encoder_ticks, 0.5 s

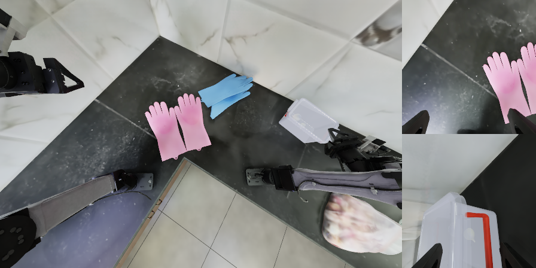R joints -87 100 46 -19 -61 -7, 170 -602 77, 89 -9 -45, -45 -40 -80, 68. L joints 13 76 99 -84 7 10, 272 357 318, 47 0 -88, 3 -100 2, 92. Camera 55 5 566, 28 -3 -96, -4 -100 2
1061,3180,2571,1829,1351,1963,68,2200,2913,3170,1088,2129,2158,92

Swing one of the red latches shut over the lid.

1053,3249,2566,1844,1303,1985,67,2200,2913,3170,1088,2129,2158,92
